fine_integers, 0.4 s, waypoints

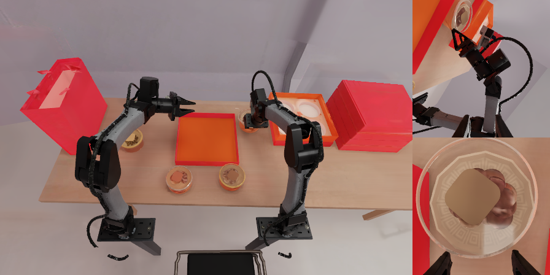R 465 -234 68, 36 -1 -93, 4 -100 3, 62. L 405 58 263, 21 -93 -29, 55 -13 83, 27. Camera -177 27 909, 56 -3 -83, -1 -100 3
46511,-23384,6779,30686,620,5721,6225,40517,5804,26345,17356,6856,-2132,2689

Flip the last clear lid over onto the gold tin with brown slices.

47235,-22601,10557,30690,-553,6239,5383,40469,5729,26310,17412,6775,-2205,2804
